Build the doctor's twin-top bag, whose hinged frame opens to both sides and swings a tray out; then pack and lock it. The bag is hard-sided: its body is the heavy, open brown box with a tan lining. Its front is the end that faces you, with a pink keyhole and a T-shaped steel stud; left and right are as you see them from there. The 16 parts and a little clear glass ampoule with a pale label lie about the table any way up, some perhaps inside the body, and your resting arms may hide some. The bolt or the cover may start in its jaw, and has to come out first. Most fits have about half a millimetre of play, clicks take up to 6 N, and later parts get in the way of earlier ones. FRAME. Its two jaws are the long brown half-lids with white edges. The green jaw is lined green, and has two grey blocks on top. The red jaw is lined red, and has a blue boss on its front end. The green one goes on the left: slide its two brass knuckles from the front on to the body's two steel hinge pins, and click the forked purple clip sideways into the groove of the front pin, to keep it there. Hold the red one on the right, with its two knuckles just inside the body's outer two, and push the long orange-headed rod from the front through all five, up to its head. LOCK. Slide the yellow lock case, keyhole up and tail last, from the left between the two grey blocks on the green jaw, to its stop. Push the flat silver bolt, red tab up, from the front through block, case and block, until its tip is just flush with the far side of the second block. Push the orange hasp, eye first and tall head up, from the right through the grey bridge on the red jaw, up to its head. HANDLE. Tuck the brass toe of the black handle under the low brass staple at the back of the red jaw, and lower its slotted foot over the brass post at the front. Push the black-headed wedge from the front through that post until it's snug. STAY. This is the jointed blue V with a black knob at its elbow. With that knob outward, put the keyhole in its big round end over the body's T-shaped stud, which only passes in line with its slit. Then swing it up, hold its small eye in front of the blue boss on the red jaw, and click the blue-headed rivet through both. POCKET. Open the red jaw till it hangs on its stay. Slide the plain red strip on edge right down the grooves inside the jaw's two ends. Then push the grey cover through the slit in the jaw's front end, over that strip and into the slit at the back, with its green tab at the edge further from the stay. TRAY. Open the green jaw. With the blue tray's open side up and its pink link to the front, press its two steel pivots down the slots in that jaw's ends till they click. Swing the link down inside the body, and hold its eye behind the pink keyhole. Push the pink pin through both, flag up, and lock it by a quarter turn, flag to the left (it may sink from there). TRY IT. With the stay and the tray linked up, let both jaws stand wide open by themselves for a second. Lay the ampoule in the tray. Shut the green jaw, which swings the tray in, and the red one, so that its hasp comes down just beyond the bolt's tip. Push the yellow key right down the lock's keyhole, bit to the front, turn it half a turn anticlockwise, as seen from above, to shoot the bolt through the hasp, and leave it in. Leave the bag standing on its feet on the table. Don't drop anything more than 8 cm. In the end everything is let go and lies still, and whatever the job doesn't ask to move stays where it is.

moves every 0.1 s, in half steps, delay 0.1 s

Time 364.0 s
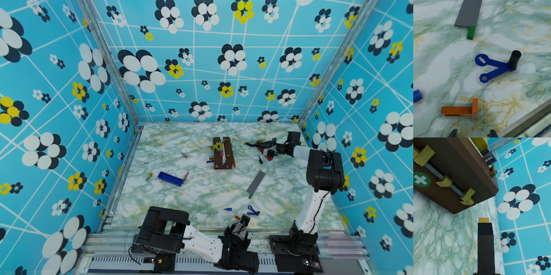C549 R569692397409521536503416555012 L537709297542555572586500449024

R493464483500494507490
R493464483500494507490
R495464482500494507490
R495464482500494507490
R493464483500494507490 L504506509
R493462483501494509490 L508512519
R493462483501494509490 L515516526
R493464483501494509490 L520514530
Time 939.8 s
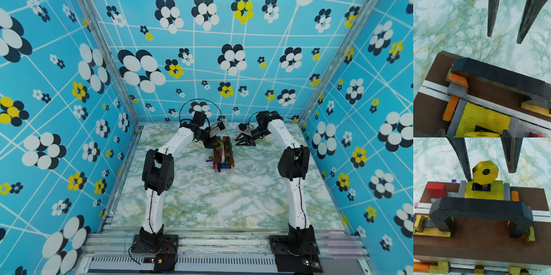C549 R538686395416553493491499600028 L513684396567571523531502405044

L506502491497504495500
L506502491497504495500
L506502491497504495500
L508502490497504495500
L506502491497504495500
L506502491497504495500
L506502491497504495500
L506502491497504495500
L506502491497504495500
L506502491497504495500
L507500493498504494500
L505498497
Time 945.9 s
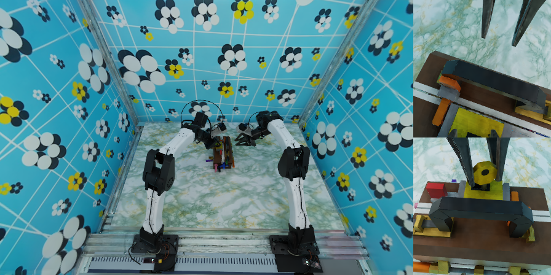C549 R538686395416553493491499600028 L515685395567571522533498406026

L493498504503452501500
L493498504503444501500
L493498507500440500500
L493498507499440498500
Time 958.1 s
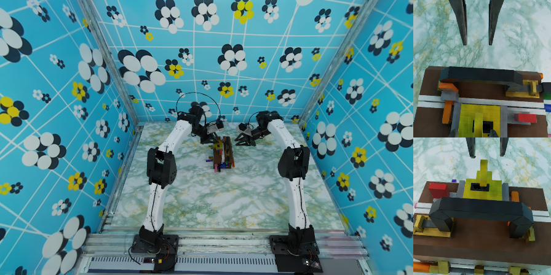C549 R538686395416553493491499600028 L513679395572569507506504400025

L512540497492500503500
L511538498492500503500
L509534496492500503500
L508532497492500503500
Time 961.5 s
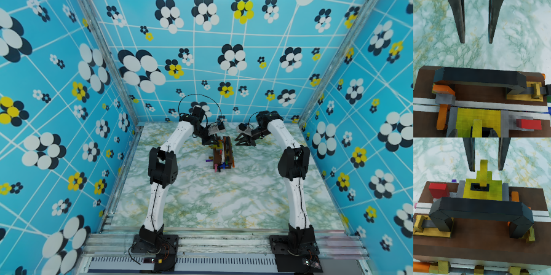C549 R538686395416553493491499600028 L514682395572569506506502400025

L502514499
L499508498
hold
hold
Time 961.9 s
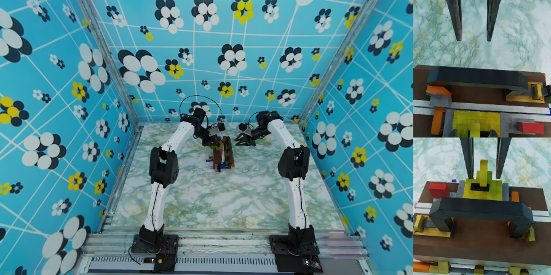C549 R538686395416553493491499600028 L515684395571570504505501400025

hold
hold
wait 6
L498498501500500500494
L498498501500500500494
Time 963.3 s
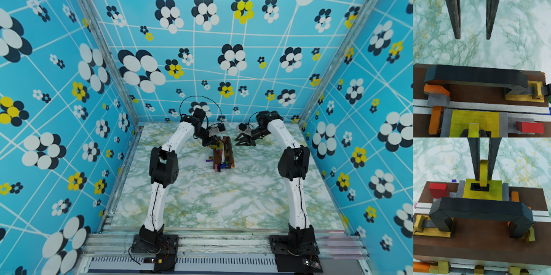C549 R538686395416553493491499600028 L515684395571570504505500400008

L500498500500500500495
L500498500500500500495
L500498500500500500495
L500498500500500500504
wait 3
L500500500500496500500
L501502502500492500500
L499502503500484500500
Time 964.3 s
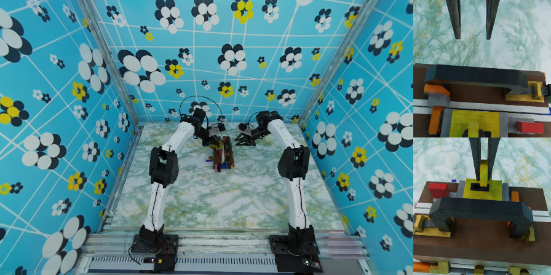C549 R538686395416553493491499600028 L515684395571570504506500400007

L498502501500476500500
L499500503501464502500
L499500503499454503500
L499500506499446503500
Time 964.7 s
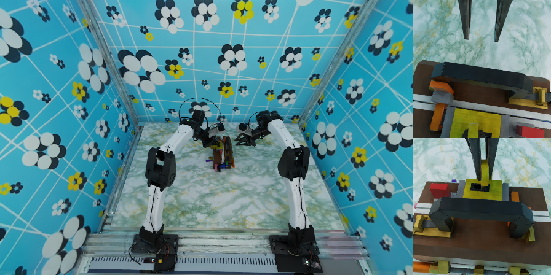C549 R538686395416553493491499600028 L515684395572568512517500401007

L500500507498442501500
L498500508497440502500
L497500507496440501500
L497500507496440501500
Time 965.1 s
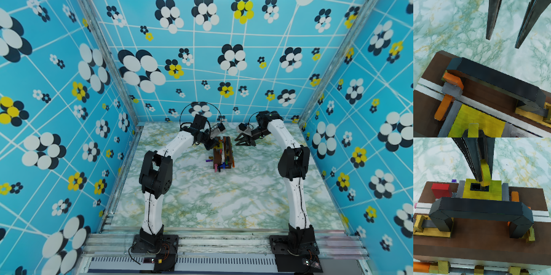C549 R538686395416553493491499600028 L514684395565569532544500410007

L496500505497438499500
L496500505497438499500
L496500505499438498500
L496500505499438498500
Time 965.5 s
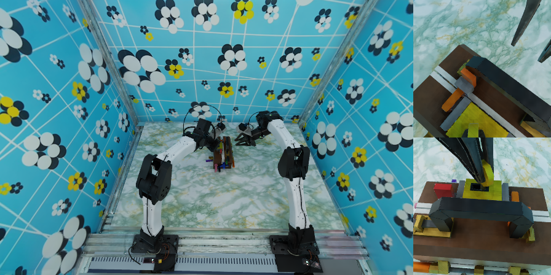C549 R538686395416553493491499600028 L514684395555570545564499423007

L495500503499438498500
L495500503501438497500
L494500502501438497500
L494500502502438496500
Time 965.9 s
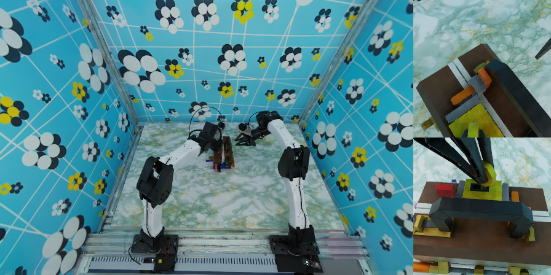C549 R538686395416553493491499600028 L514684395539571558583499444007

L492500503502438496500
L492500503501440497500
L495502503501440497500
L494502502499440498500
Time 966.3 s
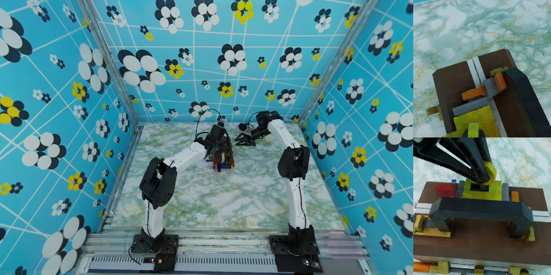C549 R538686395416553493491499600028 L514684395522571567595499469007

L494502502501442497500
L494502502502450499500
L494500502502458499500
L496500501502468499500
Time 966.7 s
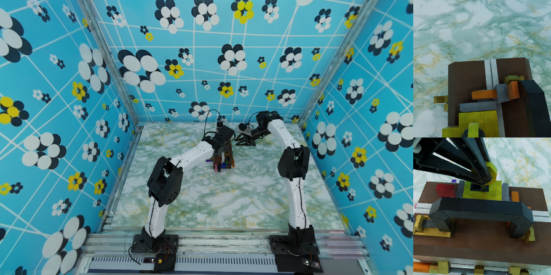C549 R538686395416553493491499600028 L514684395505572570600499494007

L496500501503474498500
L497500499504482499500
L497500499503488501500
L498500501504492502500
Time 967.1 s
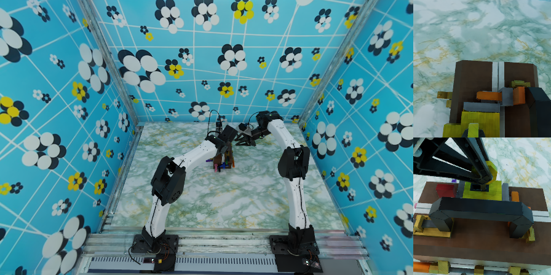C549 R538686395416553493491499600028 L513684395499572570600497504007

L500500500502494503500
L500500500502494503500
L500500500501498502514
L500500500500502500514
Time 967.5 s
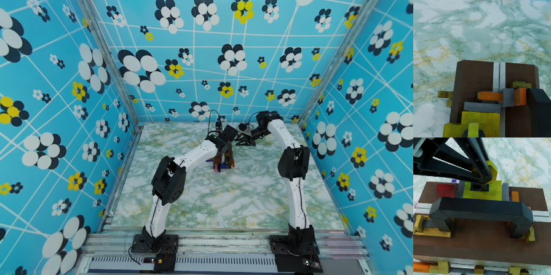C549 R538686395416553493491499600028 L513684395498572569600497506008

L500500500500502500510
hold
L497498502
L495496503
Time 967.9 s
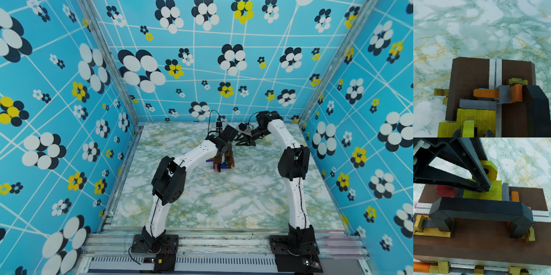C549 R538686395416553493491499600028 L514685394500573568600496504019

L493496504
L493496504
L493496504
L493496504
L493496504
L493496504
L493496504
L495496503
L495496503
L495496503
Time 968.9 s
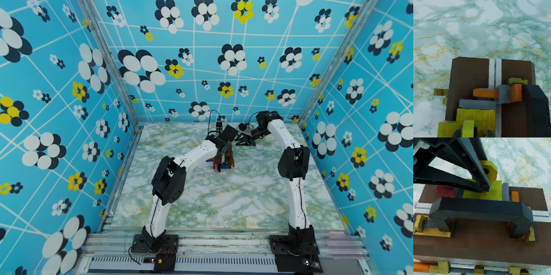C549 R538686395416553493491499600028 L514685394500573568600496504019

L495498503
L497498502
hold
hold
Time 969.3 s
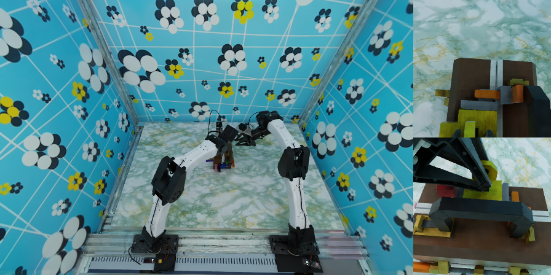C549 R538686395416553493491499600028 L514685394499573569600497504019

R493488497499500498500 L498492494
R488478493497502495500 L500484488
R485456488495504489500 L498470479
R480442484493506483500 L499454469
R466414470497518471500 L473434470500498500500
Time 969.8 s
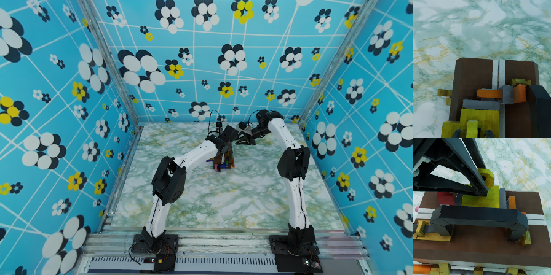C549 R537682396416555494493499600028 L514685394498573569600498505019

R454400456499530458500 L447410475497498499500
R452400445497554447500 L415416479494498499500
R452384452503572443500 L394436481491498501500
R469406463504592447500 L384462476487500502500
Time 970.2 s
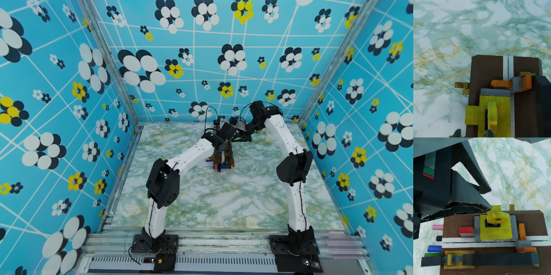C549 R528667387429570502504501600028 L507676391497574568600500505019

R484436479504606455500 L388488464482504505500
R497472485501612461500 L395504457479506504500
R504484488504614466500 L397508453479508504500
R513502491515618478500 L403504447479508502500
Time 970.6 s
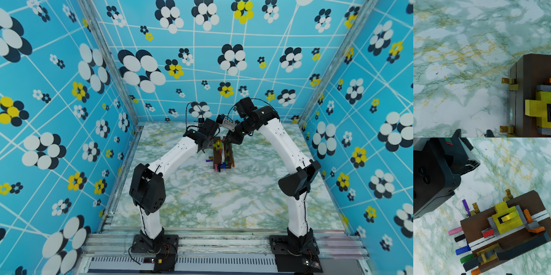C549 R521657377454585526543496590028 L488674387493578562600504507019

R523516492526620488500 L409498442482510498500
R533528488543616508494 L415498436483510497500
R523518499564610525494 L417504432483510497500
R519530504576604543488 L423510426482510495500
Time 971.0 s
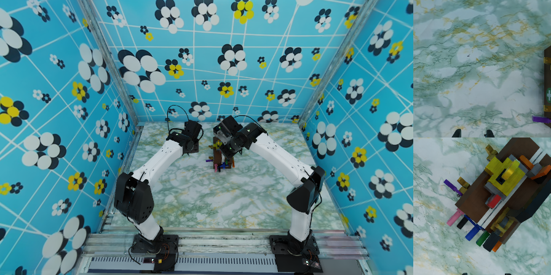C549 R523669366485589542579485560025 L471675379492583556600506506019

R510534512585600557488 L426514424484510494500
R504538521577582559489 L432518418483510492500
R500530529569568558492 L435520416483510492500
R494504538559550550494 L445522416485510491500
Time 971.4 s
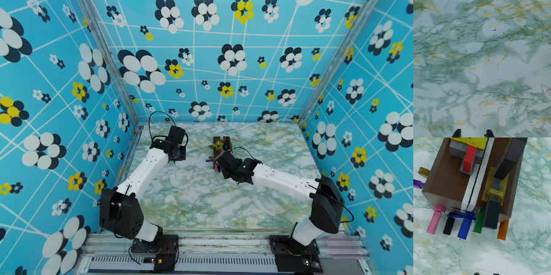C549 R527687359498574567596483522008 L457678369493587549600506505020

R491488537548536540495 L451524415486510490500
R491478537537526531500 L466522427489510490500
R494482535529518522500 L478518438491510489500
R498490530523514513500 L489514454492508491500
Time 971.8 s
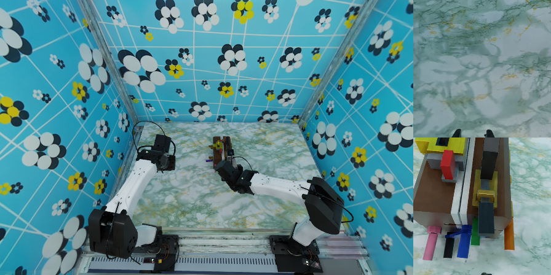C549 R526691362497562578600497506000 L447682356495590544600504503020

R502498525517512508504 L494512461492508491500
R503498522515510505500 L501506473495506492500
R503494519514510503500 L504502481497504492500
R505492516513510501500 L507500486498502494500
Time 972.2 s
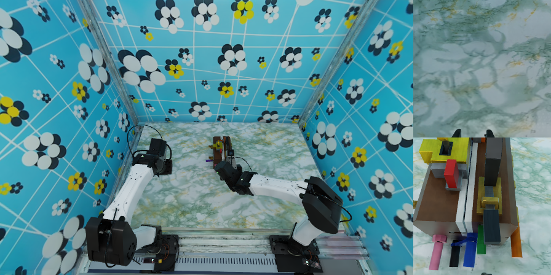C549 R525692363496560580600500505000 L446683353497591542600503501020

R507492514513510501500 L507500488498502494500
R507492514512510500500 L505498489498502494500
R507492514510510501500 L505498489498502494500
R507492514510508501500 L505498489498502494500
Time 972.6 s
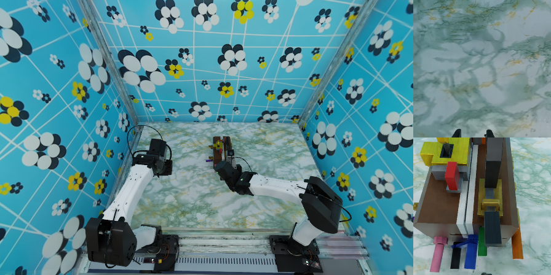C549 R525692363496560580600500505000 L446684353497591541600503500020

R507492514510508501500 L505498489498500494500
R506492513510508501500 L505498489498500494500
R506492513510508501500 L505498489498500494500
R507492514510508501500 L505498489498500494500
R507492514510508501500 L505498489498500494500
R506492513510508501500 L505498489498500494500
R506492513510508501500 L505498489498500494500
R506492513510508501500 L503498493
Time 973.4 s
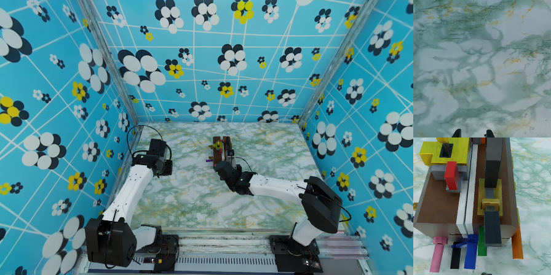C549 R525692363496560580600500505000 L446683352498591541600502499020

R506492513510508501500 L502502496
R507492514510508501500
R508494512510508501500
R507496510507506500500
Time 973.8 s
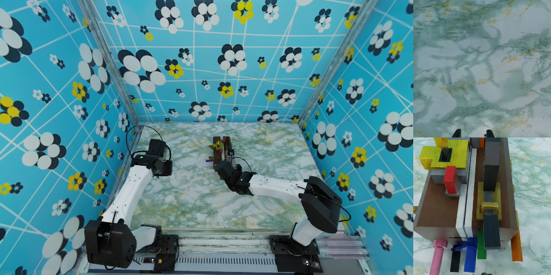C549 R525691364497558581600500504000 L446683352499591541600501499020

R507498507506506498500
R504498507504504499500
R506498506
R503498505
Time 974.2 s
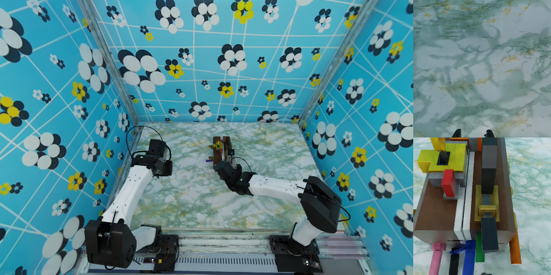C549 R526691364498557582600500503000 L446683351500591541600501499020

R503498505
R503498505
R503496512
R502496518
R502496521
R500494522
R495486522507502503500
R494480523507502503500
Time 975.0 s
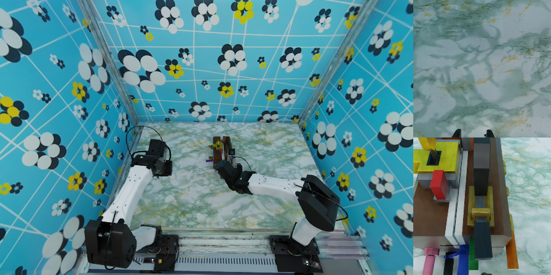C549 R527693366500558582600500501000 L446683351500591541600501499020

R492476524508502504500
R494472523509502503500
R495470525511502505500
R498468525512504507500
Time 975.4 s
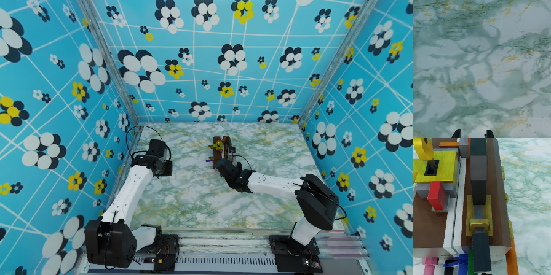C549 R527692368500557582600501500000 L446683351500591541600501499020

R498470525512504507500
R496470524511504505500
R495470522511504505500
R495470522511504505500
R495470522511504505500
R495470522511504505500
R495470522511504505500
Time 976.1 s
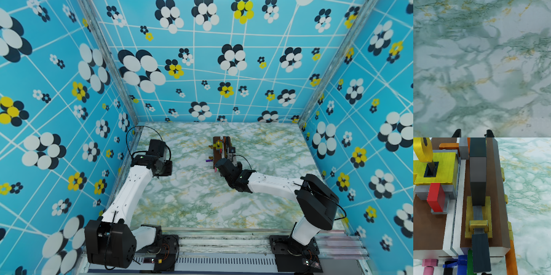C549 R527692368500556583600501500000 L446683351500591541600500499020

R497472521511504505500
R497472521512504507500
R497472521512504507500
R496468508510504508500
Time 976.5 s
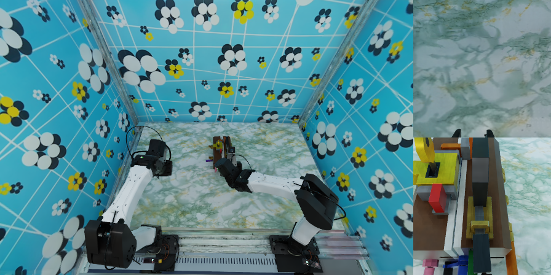C549 R527691369500556583600500500000 L446683351500591541600500499020

R493464497510504508500
R495448489510504508500
R498430479509504506500
R529428490502504503500
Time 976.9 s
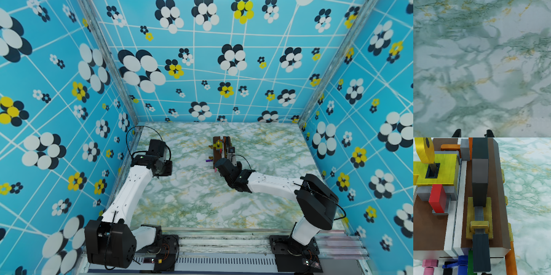C549 R527690368501556583600499500000 L446683351500591541600500499020

R559436499494504499500
R576462503485502491500
R588490500474498486500
R582508490468492485500
